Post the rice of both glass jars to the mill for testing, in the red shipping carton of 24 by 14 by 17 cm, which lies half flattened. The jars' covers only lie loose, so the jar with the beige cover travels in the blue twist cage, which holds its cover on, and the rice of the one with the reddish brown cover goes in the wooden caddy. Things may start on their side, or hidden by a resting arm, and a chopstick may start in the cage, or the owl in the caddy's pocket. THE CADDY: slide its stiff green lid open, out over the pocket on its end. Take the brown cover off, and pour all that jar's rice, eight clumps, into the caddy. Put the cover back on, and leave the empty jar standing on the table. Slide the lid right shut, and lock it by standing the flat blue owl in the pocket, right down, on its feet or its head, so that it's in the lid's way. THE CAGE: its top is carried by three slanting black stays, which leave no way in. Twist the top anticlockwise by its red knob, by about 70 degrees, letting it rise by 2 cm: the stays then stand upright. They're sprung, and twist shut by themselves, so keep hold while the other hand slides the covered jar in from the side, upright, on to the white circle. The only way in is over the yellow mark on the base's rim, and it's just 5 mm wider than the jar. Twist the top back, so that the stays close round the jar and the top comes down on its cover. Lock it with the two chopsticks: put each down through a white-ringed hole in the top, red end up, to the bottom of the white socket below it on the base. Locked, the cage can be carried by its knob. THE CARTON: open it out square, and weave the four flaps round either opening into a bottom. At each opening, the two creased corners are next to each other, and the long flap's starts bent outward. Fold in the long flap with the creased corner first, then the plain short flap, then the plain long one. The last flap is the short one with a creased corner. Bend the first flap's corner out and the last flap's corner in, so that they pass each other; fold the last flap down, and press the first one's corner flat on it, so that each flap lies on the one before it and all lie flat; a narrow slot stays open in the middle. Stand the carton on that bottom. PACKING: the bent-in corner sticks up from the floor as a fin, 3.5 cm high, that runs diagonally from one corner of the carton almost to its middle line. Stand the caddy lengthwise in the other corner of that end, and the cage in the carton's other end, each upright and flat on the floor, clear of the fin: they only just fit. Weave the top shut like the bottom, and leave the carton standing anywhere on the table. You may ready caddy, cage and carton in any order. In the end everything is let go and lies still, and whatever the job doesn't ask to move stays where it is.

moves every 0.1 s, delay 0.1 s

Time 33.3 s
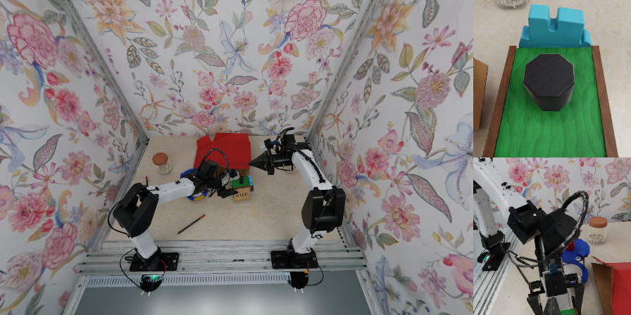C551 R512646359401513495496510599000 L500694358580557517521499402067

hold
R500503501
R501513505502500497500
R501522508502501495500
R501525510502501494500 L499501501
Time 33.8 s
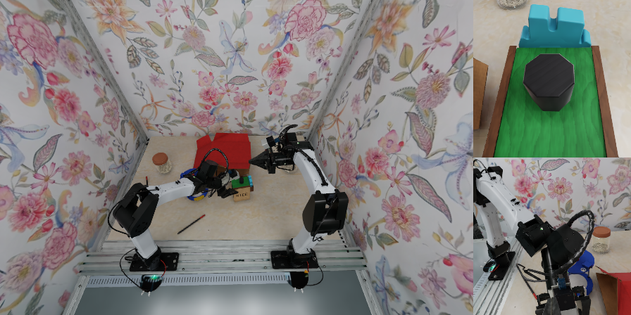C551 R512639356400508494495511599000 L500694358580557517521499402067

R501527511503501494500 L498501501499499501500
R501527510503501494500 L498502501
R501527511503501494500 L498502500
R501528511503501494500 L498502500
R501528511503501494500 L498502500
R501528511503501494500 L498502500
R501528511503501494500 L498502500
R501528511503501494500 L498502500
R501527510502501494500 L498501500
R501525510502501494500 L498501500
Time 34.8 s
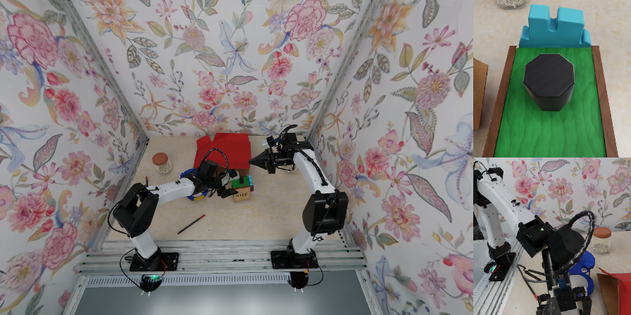C551 R512640356400508494495512599000 L500694358580557517521499402067

R501519507501501495500 L498501500
R501513505502501495500 L498502500
R501512504501501496500 L498501500
R501511504501501496500 L498501500
R501511503501501496500 L498501500
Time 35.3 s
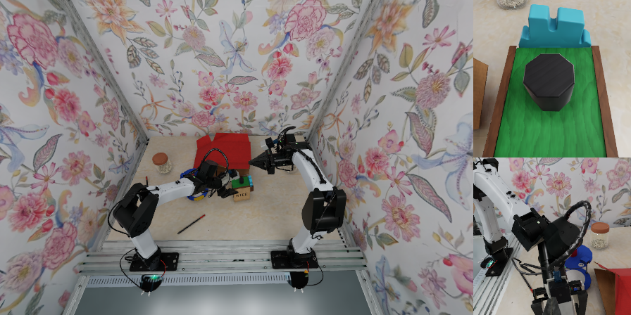C551 R512643358401510494495511599000 L500694358580557517521499402067

R501510503500501496500 L498502500
R501510503500501496500 L498501500
R501509503500501496500 L498501500
R501509503500501497500 L498501500
R501509503500501497500 L498502500
R501509502500501497500 L498501500
R501508502500501497500 L498501500
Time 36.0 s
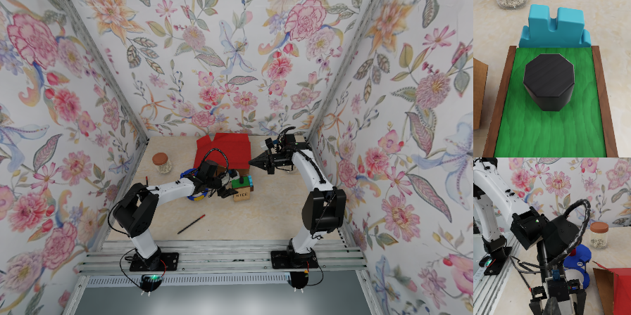C551 R512643358401510494495510599000 L500694358580557517521499402067

R501508502499501497500 L498501500
R501507502499501497500 L498501500
R501507502499501497500 L498501500
R501507502500501497500 L498501500
R501507502500501497500 L499501500
R501507502500501497500 L499501499
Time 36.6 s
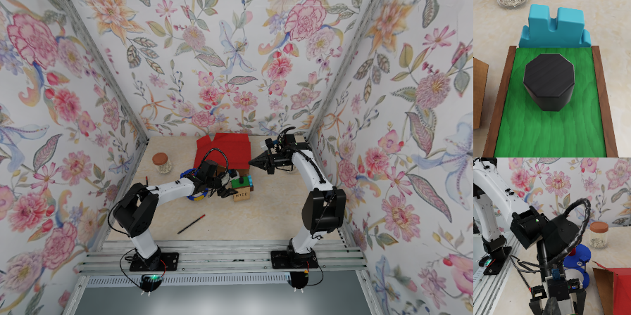C551 R512644358401510494495509599000 L500694358580557517522499402067

R501507501499501497500 L499501499
R501507501499501497500
R501506501499501497500
R501505501500501497500
R501505501
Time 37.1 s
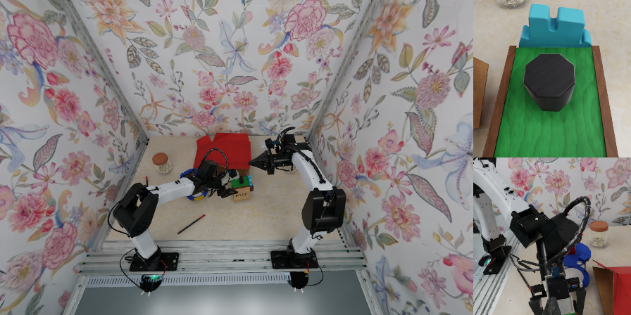C551 R512644358401510494495510599000 L499694358580558517522499402067

R501505501
R501504501
R501504501
R501503500
R501503500
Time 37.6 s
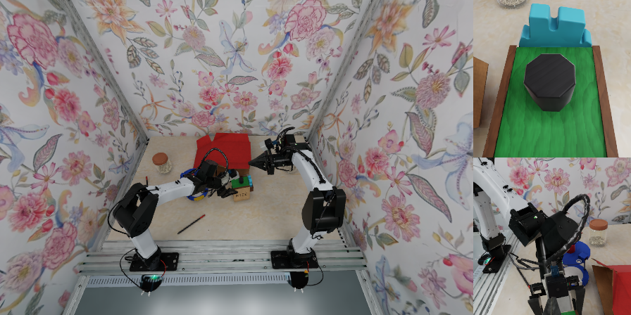C551 R512645359401511495496510599000 L499694358580558517522499402067

R501503500
R501502500
hold
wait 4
R500499500500500500500
hold
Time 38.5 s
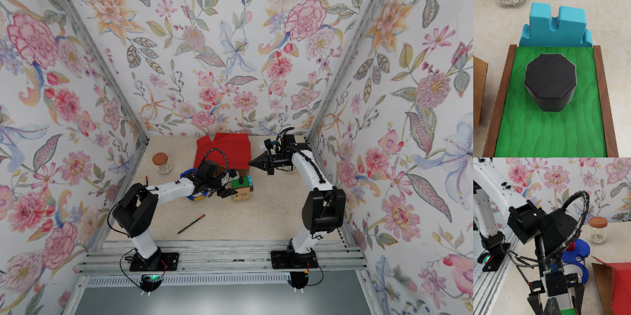C551 R512646359401513495496510599000 L499694358580558517522499402067

hold
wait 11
R502505502502498496514 L500501501500500501514
R504512504503496492510 L501501501500500501514
R508528507504493482524 L502498501501500499509
R512546506503491474517 L509490501503502496500
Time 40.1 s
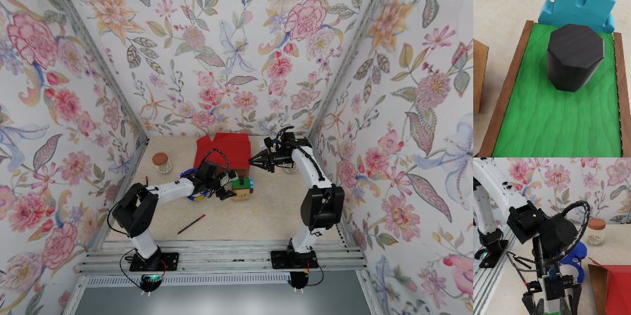C551 R512644360402516494494505600016 L497697358576562518525497403079

R516553503503490469529 L511488501503503495500
R518554502504489468519 L513484501504504494500
R517553501504489470523 L513484501504504493500
R515553502503490472514 L513483501504504493500
R511549500501492478508 L514483501504504493494
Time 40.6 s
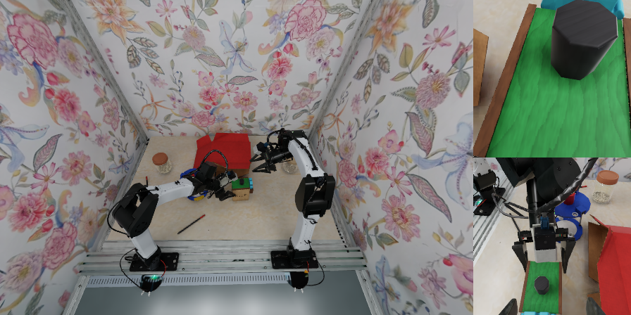C551 R517659364413548488486499599057 L496699358575564519526497404079

R506543499500494484500 L514482502504504493494
R501539499500496490500 L514482502504504493488
R499539499498497494500 L514482502504504493488
R497537499499498496500 L514482502504504493488
R496533499499498497500 L514482502504504493488
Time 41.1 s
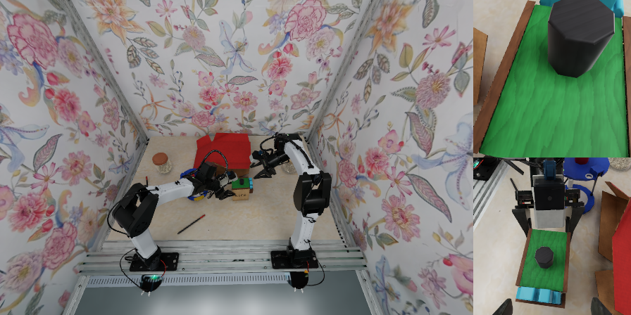C551 R518671364422560484480500598062 L496699358575564518526497404068

R495530499 L514482502504504493494
R494525499 L514483502504504493494
R494522498 L513483502504504493494
R495520498 L511484504504503494504
R496517498 L510484504504503494500
